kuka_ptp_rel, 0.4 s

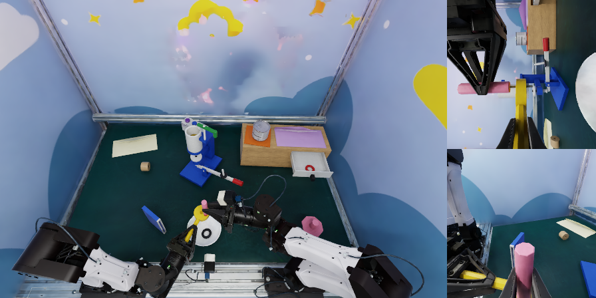R joints 46 59 18 38 -33 -1, 164 -12 230, 21 98 -4, 98 -21 -3, 16. L joints -100 85 12 72 -73 90, 117 32 175, 90 -44 1, 1 1 -100, 13. Camera -131 -47 880, 63 -2 -77, -1 -100 2

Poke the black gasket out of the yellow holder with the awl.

R: PTP_REL {A1 0.04, A2 0.10, A3 -0.14, A4 0.31, A5 0.17, A6 0.28}
R: GRIP(0.0)
L: GRIP(0.0)
